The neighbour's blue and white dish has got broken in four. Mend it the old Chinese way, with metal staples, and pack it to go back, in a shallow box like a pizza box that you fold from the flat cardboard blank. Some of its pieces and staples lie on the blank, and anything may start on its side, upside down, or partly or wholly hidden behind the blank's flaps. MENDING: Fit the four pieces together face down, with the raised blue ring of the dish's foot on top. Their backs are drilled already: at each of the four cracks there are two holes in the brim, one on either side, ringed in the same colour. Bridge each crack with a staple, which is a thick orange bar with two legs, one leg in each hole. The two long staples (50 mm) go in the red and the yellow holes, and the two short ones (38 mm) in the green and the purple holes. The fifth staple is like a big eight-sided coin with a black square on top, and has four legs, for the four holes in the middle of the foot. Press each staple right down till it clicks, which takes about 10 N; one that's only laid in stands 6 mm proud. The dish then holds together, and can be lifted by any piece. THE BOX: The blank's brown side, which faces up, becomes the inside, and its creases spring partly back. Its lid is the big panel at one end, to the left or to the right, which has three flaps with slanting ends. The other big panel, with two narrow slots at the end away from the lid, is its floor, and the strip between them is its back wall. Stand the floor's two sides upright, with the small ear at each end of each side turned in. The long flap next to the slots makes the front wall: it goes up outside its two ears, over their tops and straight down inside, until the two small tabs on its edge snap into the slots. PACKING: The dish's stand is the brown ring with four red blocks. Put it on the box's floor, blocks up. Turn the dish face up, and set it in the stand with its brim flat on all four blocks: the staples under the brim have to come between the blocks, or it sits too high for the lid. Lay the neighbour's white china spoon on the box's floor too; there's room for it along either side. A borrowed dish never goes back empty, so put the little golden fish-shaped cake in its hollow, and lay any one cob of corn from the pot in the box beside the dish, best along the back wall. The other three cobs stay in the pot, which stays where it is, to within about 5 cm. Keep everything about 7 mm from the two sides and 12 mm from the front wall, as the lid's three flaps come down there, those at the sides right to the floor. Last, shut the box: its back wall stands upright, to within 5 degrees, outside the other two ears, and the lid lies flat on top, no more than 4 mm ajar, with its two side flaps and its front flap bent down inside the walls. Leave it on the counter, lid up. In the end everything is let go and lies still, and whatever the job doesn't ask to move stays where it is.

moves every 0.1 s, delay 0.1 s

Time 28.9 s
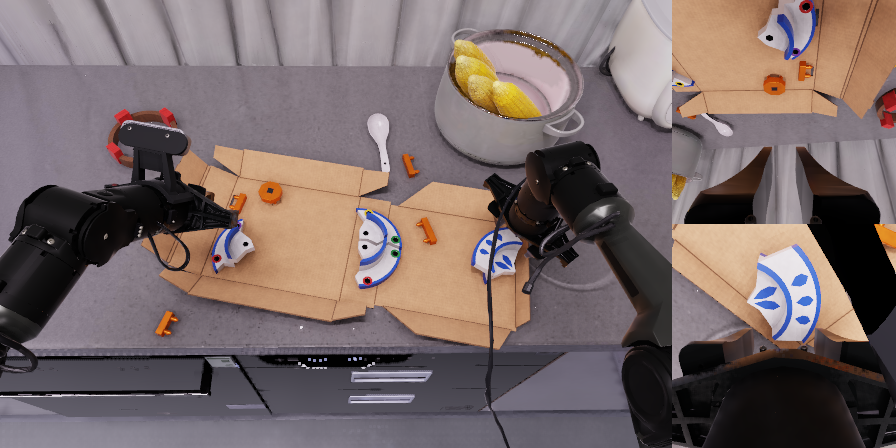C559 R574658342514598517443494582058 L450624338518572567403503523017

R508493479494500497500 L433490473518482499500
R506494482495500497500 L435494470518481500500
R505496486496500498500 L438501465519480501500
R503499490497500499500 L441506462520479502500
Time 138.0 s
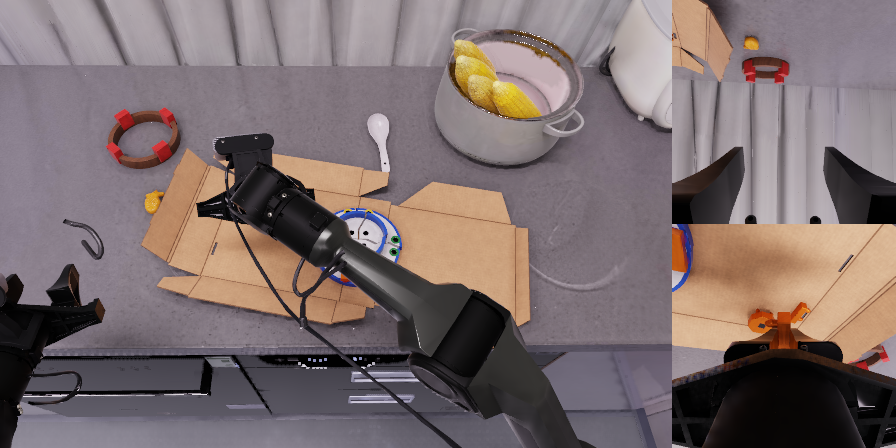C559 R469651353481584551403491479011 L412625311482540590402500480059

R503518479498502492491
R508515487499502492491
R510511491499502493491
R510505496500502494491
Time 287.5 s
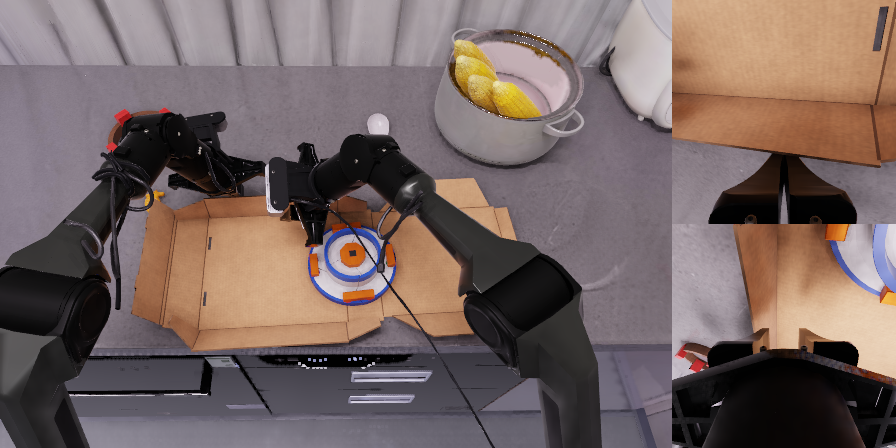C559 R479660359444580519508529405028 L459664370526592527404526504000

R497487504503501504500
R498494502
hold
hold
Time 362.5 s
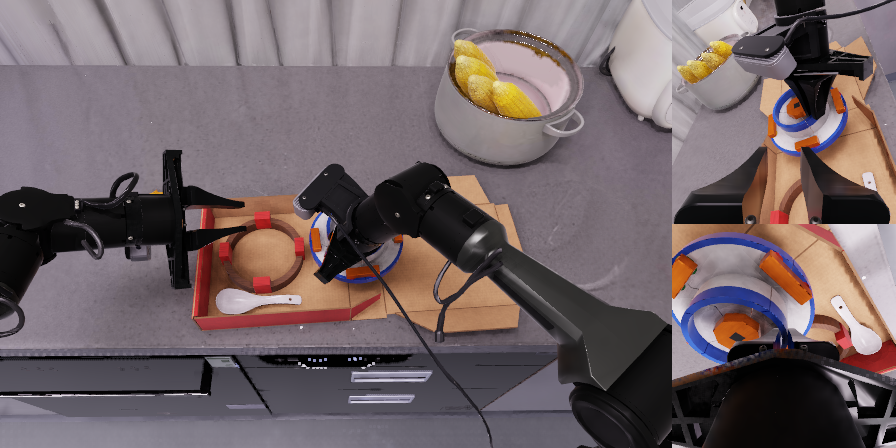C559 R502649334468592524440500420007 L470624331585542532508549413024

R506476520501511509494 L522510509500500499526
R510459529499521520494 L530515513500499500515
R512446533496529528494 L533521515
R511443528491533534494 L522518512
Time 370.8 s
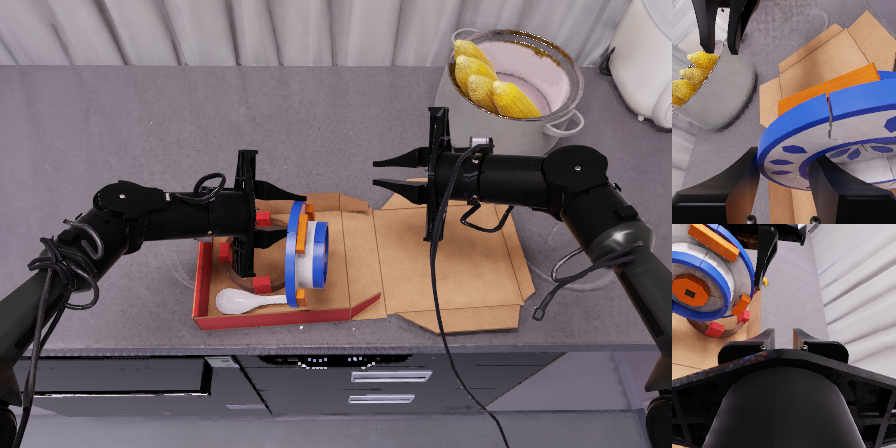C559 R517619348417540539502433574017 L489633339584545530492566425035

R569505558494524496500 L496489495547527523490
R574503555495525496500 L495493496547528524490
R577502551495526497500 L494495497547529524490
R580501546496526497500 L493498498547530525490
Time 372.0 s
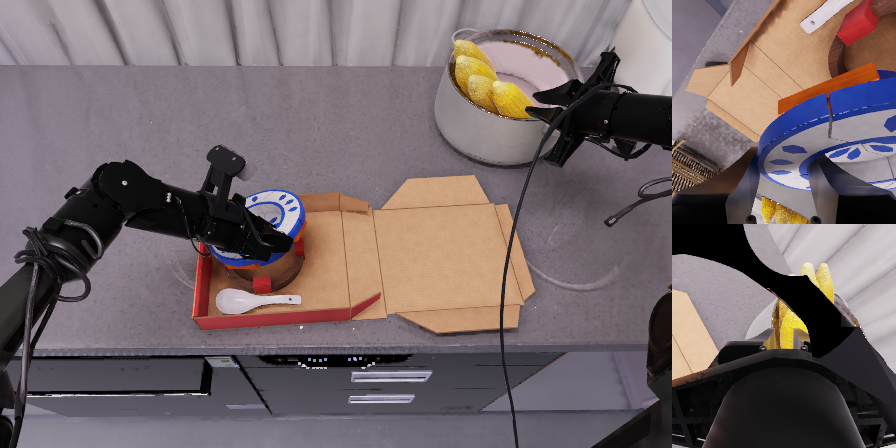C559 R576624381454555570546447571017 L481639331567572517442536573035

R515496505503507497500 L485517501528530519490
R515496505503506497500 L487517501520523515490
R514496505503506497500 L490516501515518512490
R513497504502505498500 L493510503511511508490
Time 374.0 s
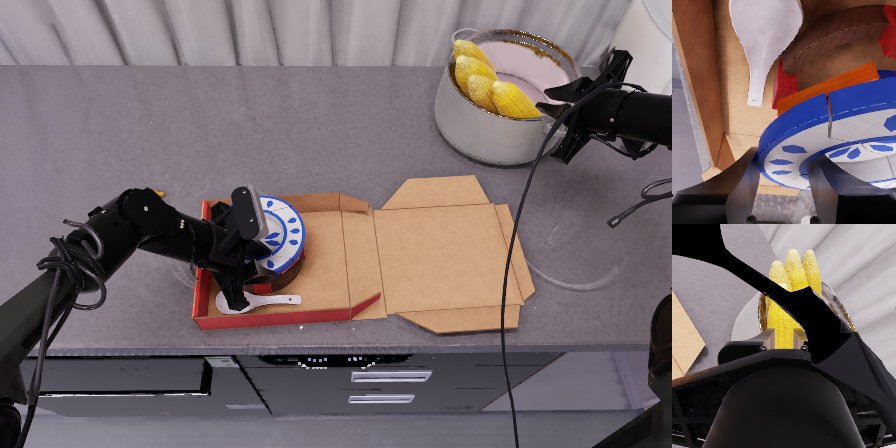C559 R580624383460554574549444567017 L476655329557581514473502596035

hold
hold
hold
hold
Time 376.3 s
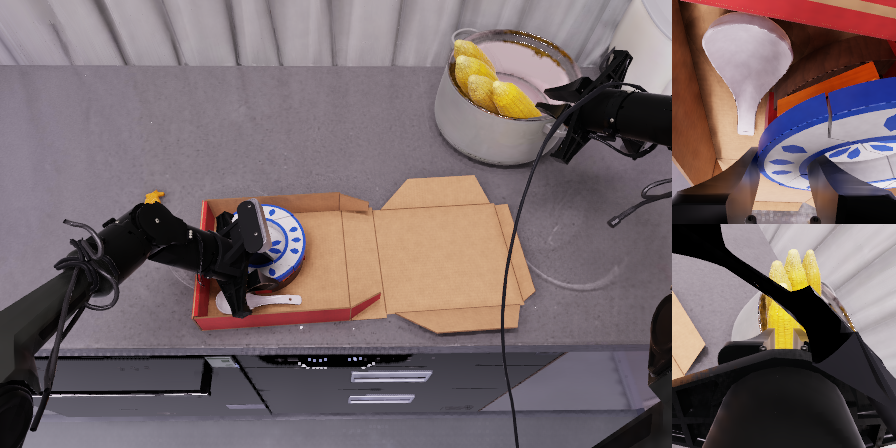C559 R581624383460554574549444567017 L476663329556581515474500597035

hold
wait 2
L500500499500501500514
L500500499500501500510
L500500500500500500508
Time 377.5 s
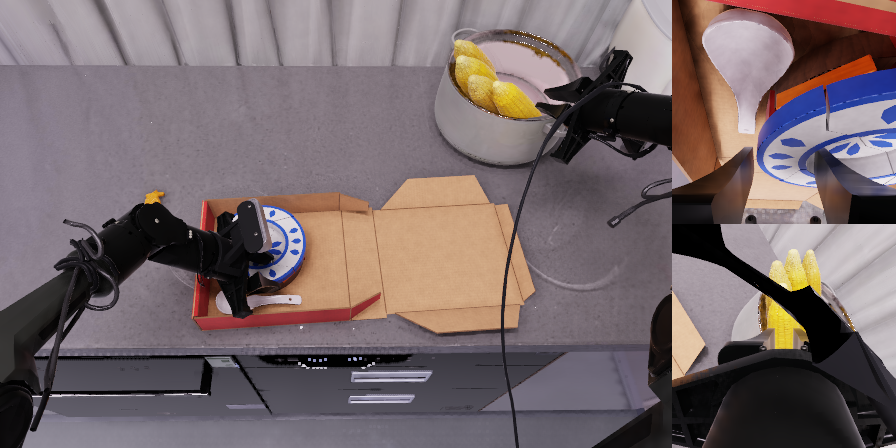C559 R581624383460554574549444567017 L476663329557581515474500597044

L494472502
L486457524503492501500
L480448545504483501500
L468449560503473502500
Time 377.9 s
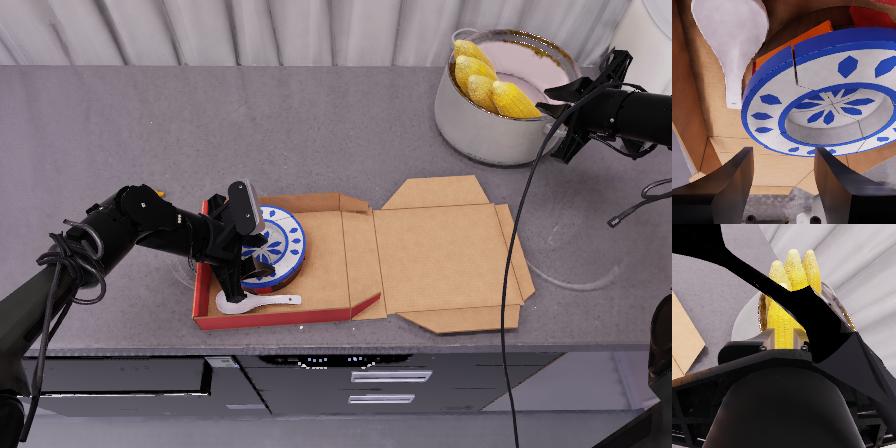C559 R581624383460554574549444567017 L473650337555580524467495594044

L460457565500467502500
L450478563495461502500
L442491561491457502500
L436511552488455502500
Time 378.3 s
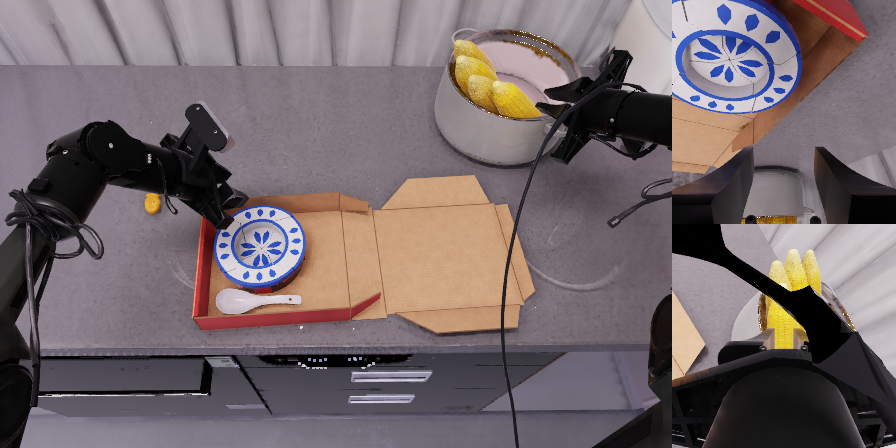C559 R581624383460554574549444567017 L459638358541582540433497575044

L431524544485453503500
L433535532485456503500
L436539524485459504500
L444538515488465505500
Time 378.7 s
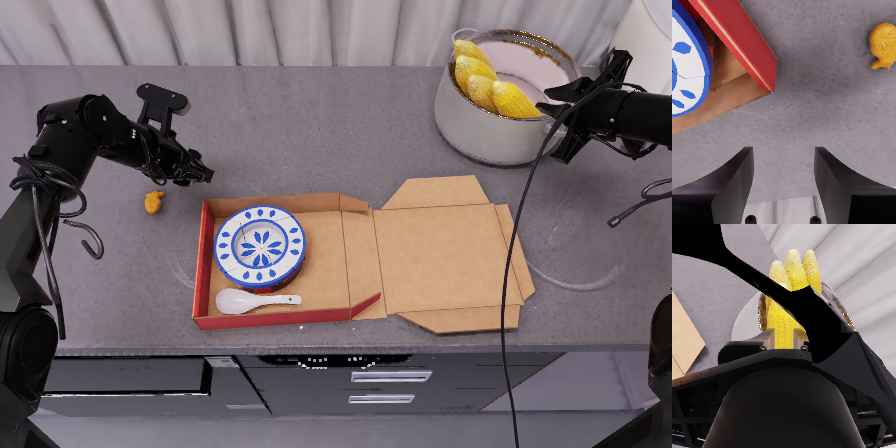C559 R581624383460554574549444567017 L441647368522590539408505539044

L449534510490469505500
L456527505492474506500
L461522504494478506500
L468515502496483506500
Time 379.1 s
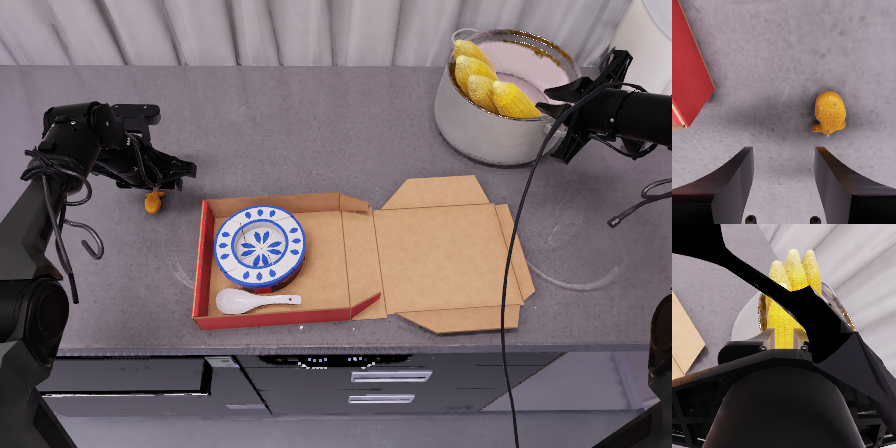C559 R581624383460554574549444567017 L426660370507595529400506505044

L473510501498487506500
L480504501499492505500
L485501501500496505500
L489498501501499505500
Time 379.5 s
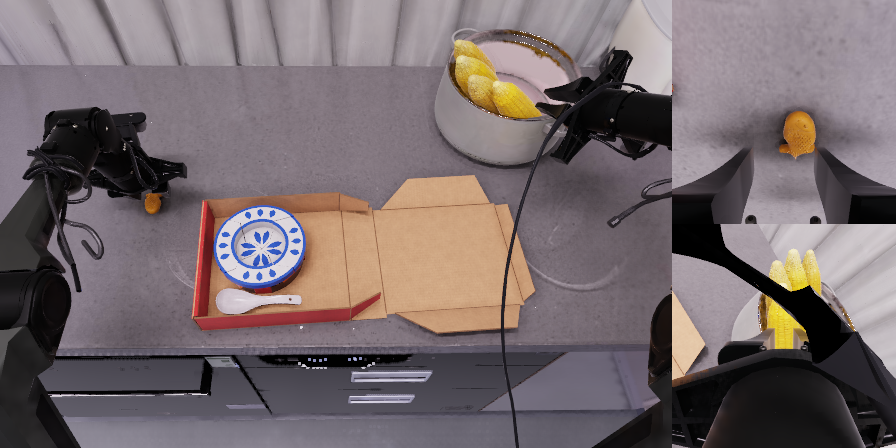C559 R581624383460554574549444567017 L420665370502597525401505490044

L490496501501500505500
L491495501502500505500
L491495501502500505500
L491495501502500505500
L492495501502500504500
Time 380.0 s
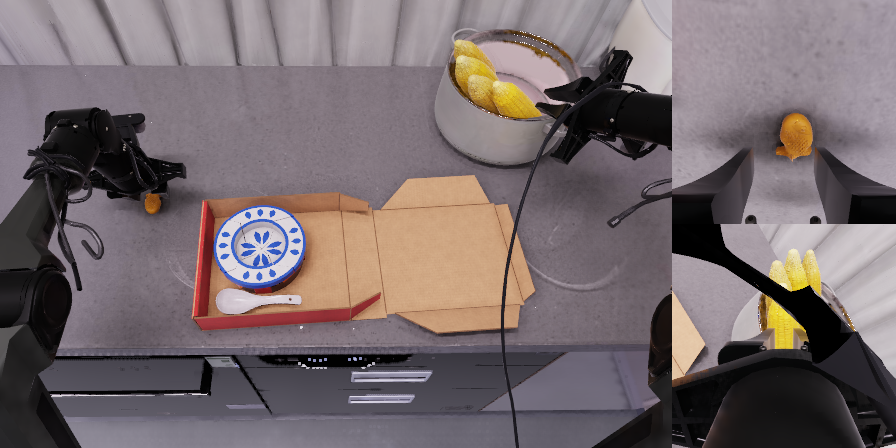C559 R581624383460554574549444567017 L419666370500597524401503489044

L495496501502500503500
L498496501
L499496501
L501497501
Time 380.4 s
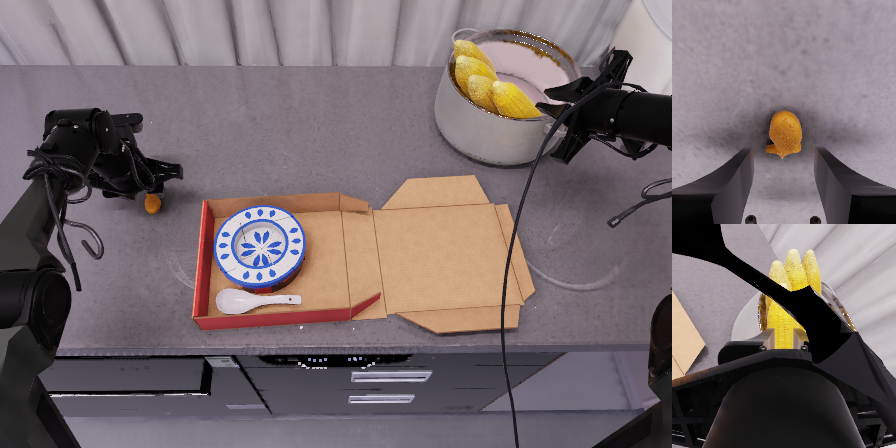C559 R581624383460554574549444567017 L418665370498597525401501489044

hold
hold
hold
L500506501500500500508
L500511502500500500508
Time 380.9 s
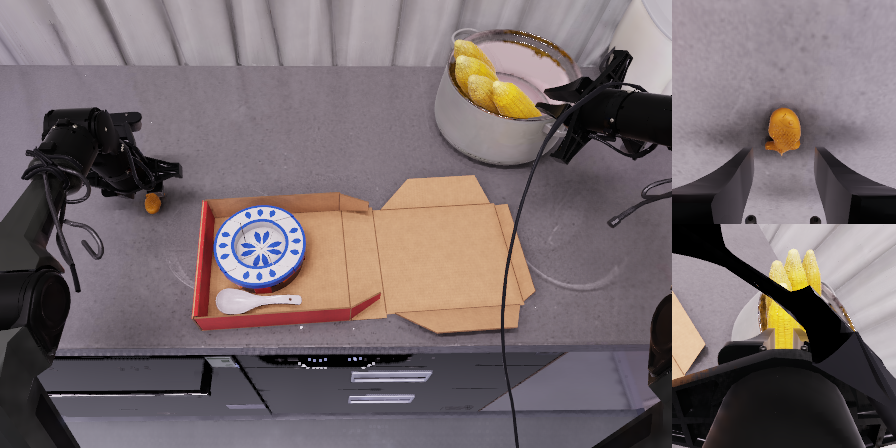C559 R581624383460554574549444567017 L417665370498597526401500489046

L500511502500500500505
L500512502
L499514502
L500515502
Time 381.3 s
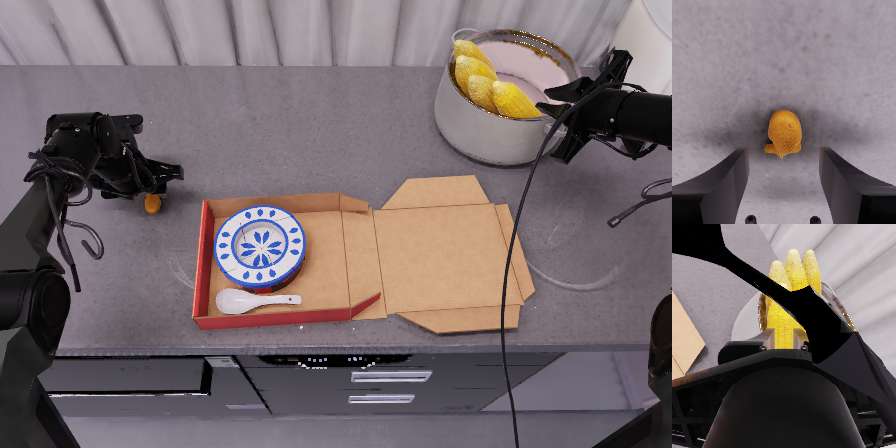C559 R581624383460554574549444567017 L417667371498596527401501489052

L499517502
L499517502
L499516501
L499516501
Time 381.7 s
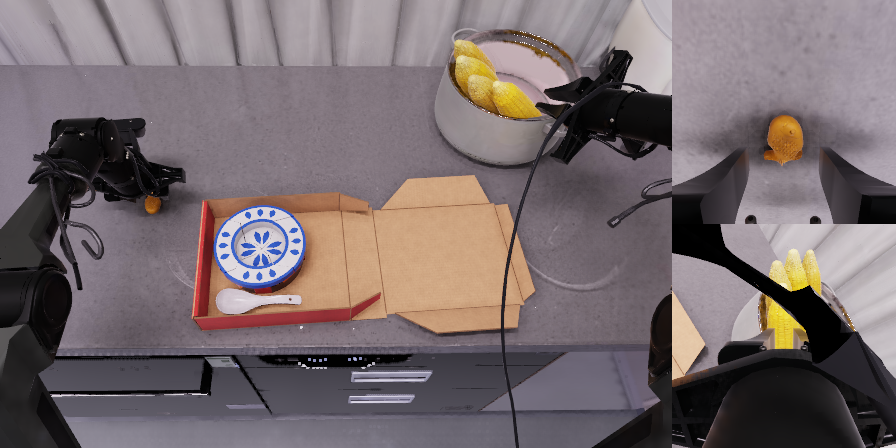C559 R581624383460554574549444567017 L417669371498596527401501489052

L499513501
L499510501
L499508500
L499508500
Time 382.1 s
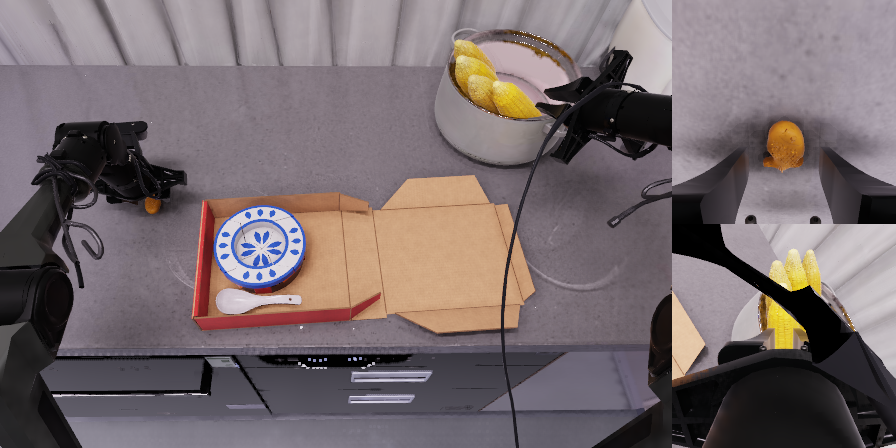C559 R581624383460554574549444567017 L417671371498596527401501489052

L499508500
L499508500
L499506500
L499504500
hold
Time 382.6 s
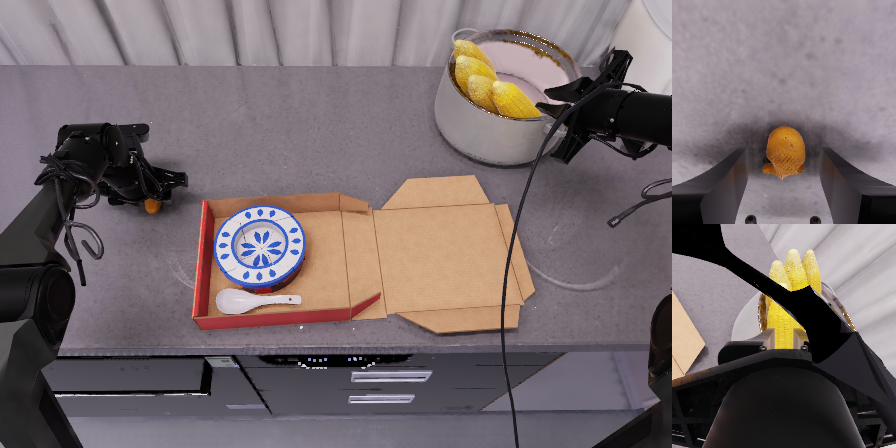C559 R581624383460554574549444567017 L417673371498596526401501489052

hold
hold
hold
L500499500500500500460
L500499500500500500460
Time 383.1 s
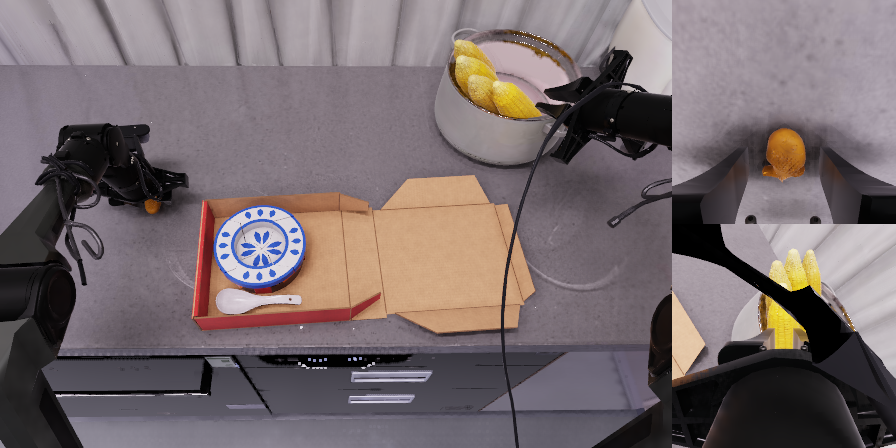C559 R581624383460554574549444567017 L417673371498597526401501489045

L500499500500500500462
L500499500500500500474
L500499500500501500474
L500499500500500500474
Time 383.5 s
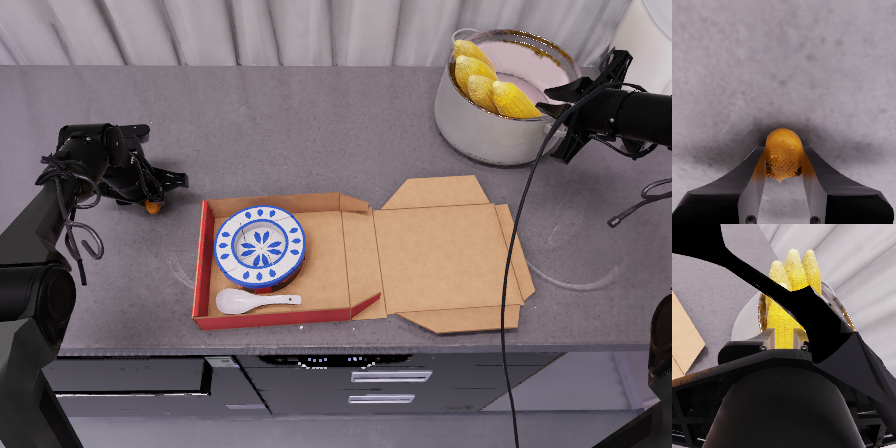C559 R581624383460554574549444567017 L417673371498597526401501489027

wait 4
L500493500
L500486500
L512473500501502500490
L524464499503504500490
L545456497506508499490
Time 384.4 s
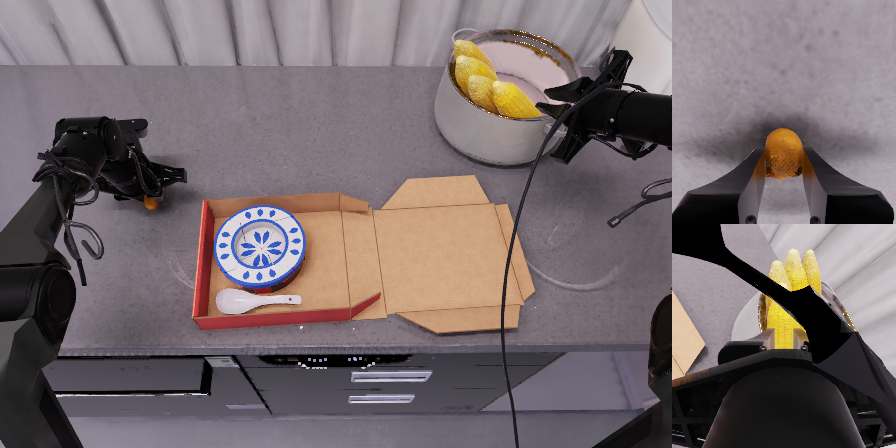C559 R581624383460554574549444567017 L418669372498596526401500490027

L561450495509510499490
L570453487508512498490
L573458480507512498490
L571470469503512499490
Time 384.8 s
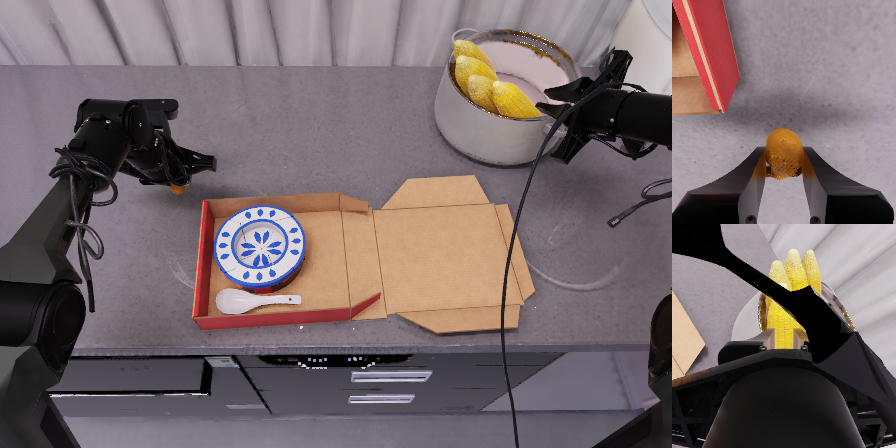C559 R581624383460554574549444567017 L437656370502594534400502501027

L569481460500512499490
L561495452496512500490
L553504448494512501490
L540509451494510502490
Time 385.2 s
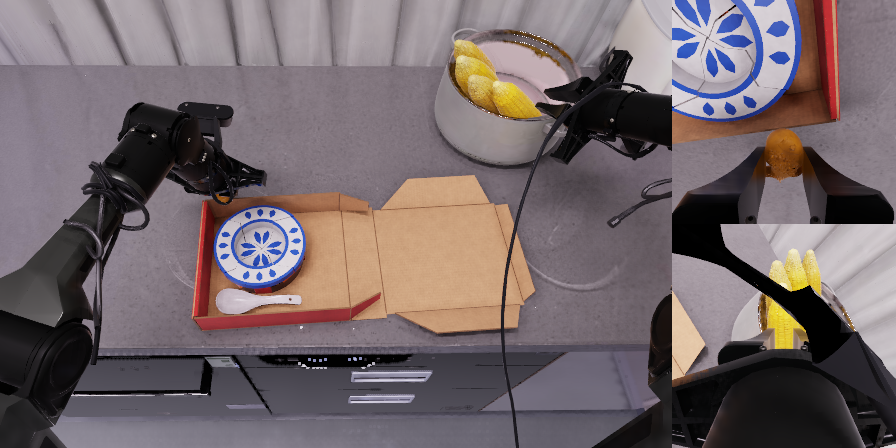C559 R581624383460554574549444567017 L459649359508594533401502516027

L531512456494508503490
L520511466495505503490
L513509474496504503490
L507513484497502502490
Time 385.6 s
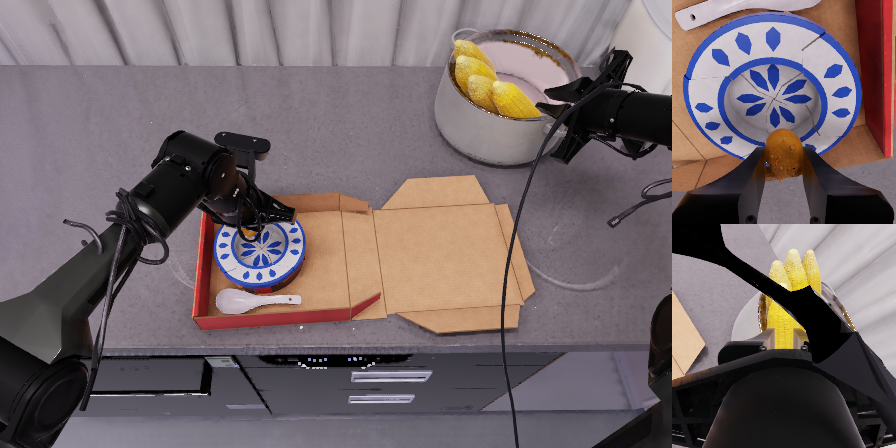C559 R581624383460554574549444567017 L469652345508596527403501525027

L503518490498501502490
L501521495
L502520498
L503514499
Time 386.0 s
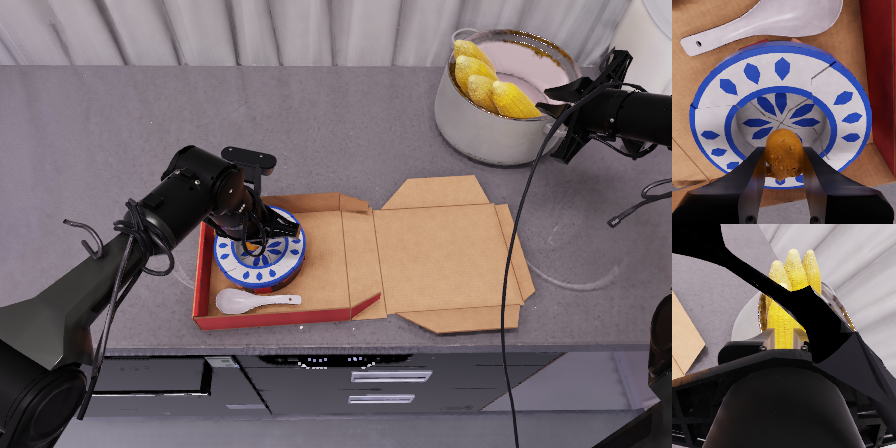C559 R581624383460554574549444567017 L469656343507597525403500525027

L503509499
L503506499
L502505499
L502505499
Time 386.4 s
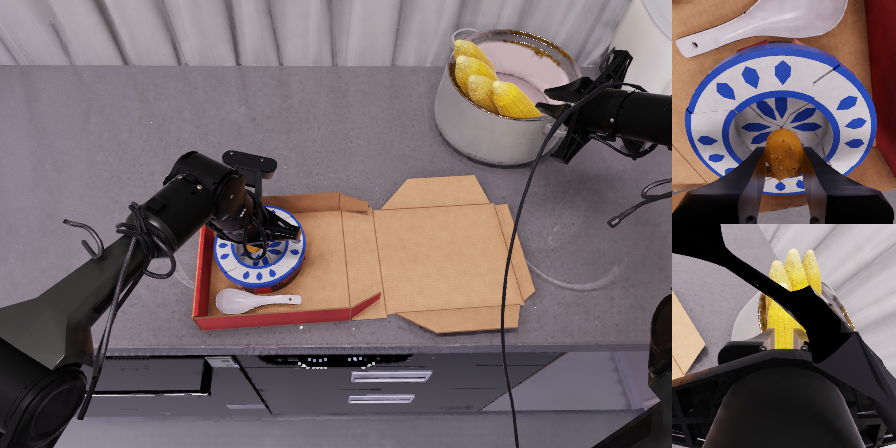C559 R581624383460554574549444567017 L470657343507596526403500525027

L502505499
L502505499
L501505499
L500504499
L500503500
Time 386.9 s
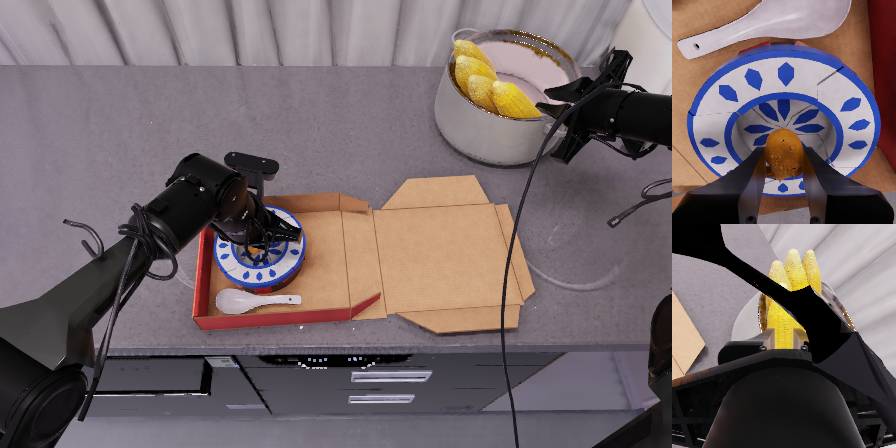C559 R581624383460554574549444567017 L470658343507596526403500526027

L500502500
hold
hold
hold
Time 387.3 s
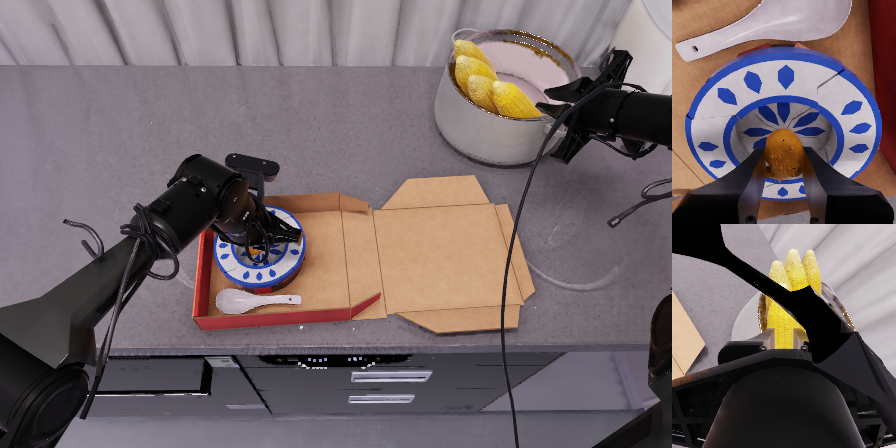C559 R581624383460554574549444567017 L470659343507597525403500526027

L500504500
L500508500
L500508500
L500508500
L499508501
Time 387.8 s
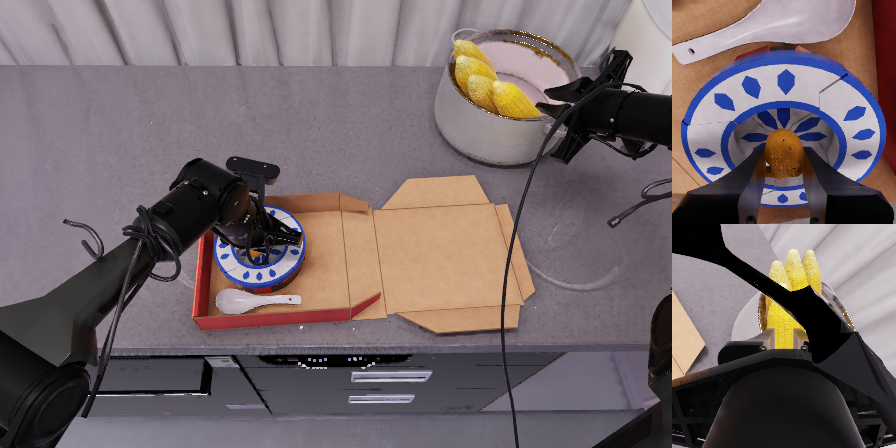C559 R581624383460554574549444567017 L470661343507597525403500526027

L499509501
L499509501499500499490
L498506501
L498505501
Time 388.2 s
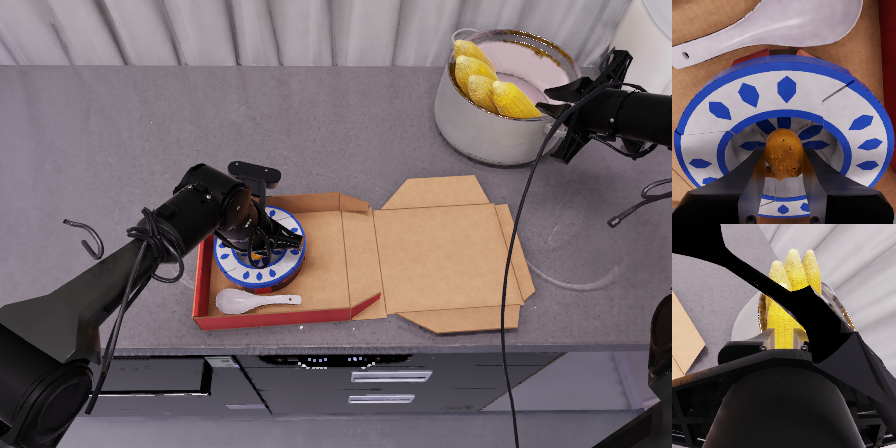C559 R581624383460554574549444567017 L470664343507597525403500526027

L499504501
L499503500
L498502500
L498501500
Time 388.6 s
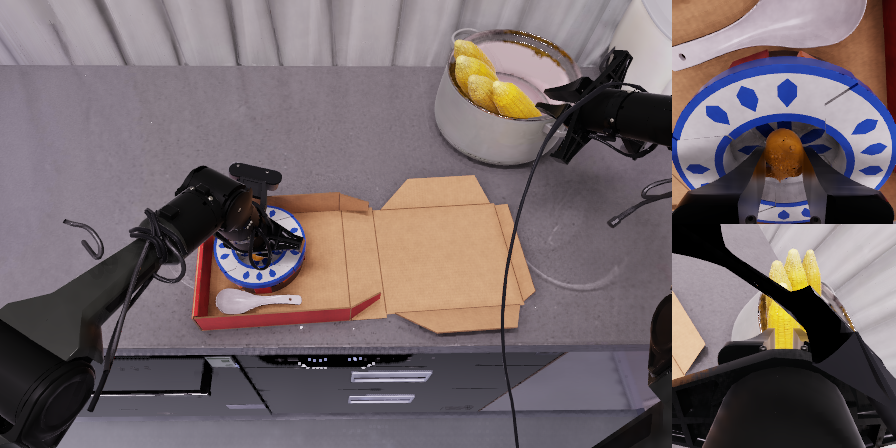C559 R581624383460554574549444567017 L470664343507597525403500526027

hold
hold
hold
hold
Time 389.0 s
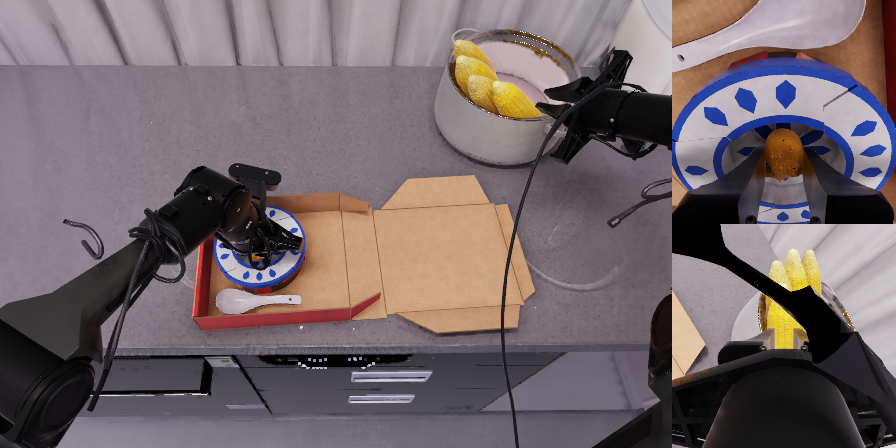C559 R581624383460554574549444567017 L470665343507597525403500526027

hold
hold
hold
R500498501500500500540 L500500500500500500514
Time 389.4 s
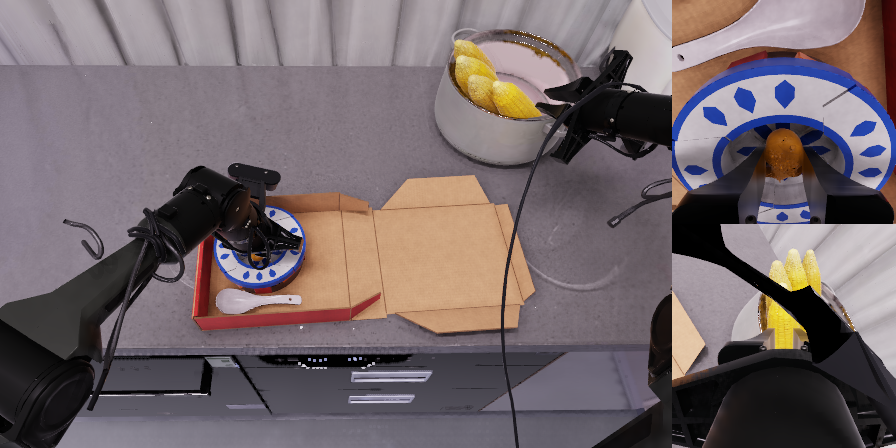C559 R581624383460554574549444567017 L470665343507597525403501526027

R500497501500500500540 L500500500500500500511
R494486510502498498530 L500498499500500500508
R489475518504496497511 L500496499
R482480524502494497500 L499485498
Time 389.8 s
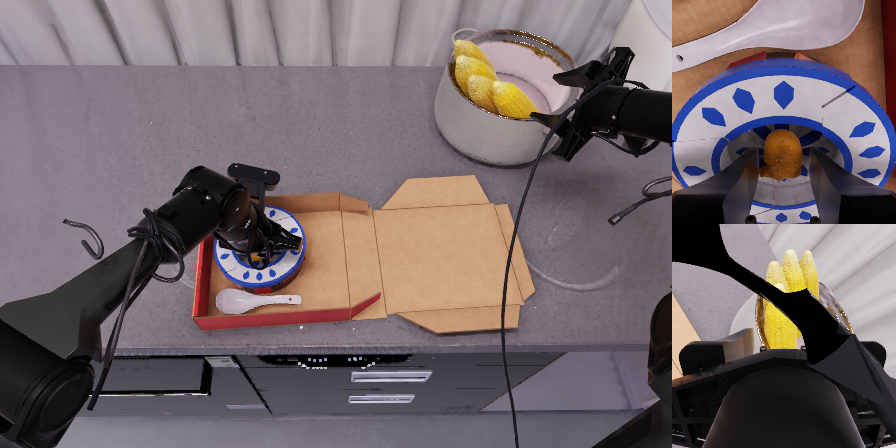C559 R581622384461554575548443566058 L470665343507597525403501526037

R476492526498493498500 L497474497501499500500
R473509525493492499500 L480459497507496498500
R474519524490493499500 L463448497513493495500
R480532517489495500500 L445445493519490494500
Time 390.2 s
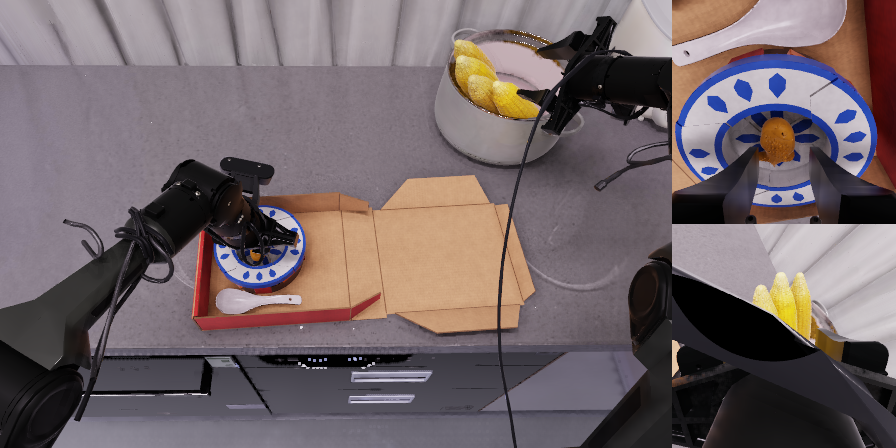C559 R574621393456558569540444573060 L465655342509595529403502522037

R485541512488497501500 L437447490523489494500
R491534510492499501500 L435451485526488495500
R494522511497500501500 L434453481528488496500
R496508508 L435458474530487498500
